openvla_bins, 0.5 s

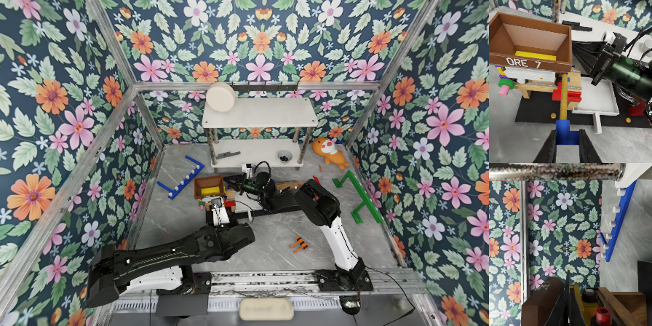R -83 75 922, -94 -27 21, -1 62 78, 5. L -73 196 763, -4 -35 93, 97 -23 -4, 23. Camera 908, 0 -63 -78

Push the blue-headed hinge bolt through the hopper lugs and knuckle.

128 128 128 128 128 128 0 134 130 136 128 126 130 21
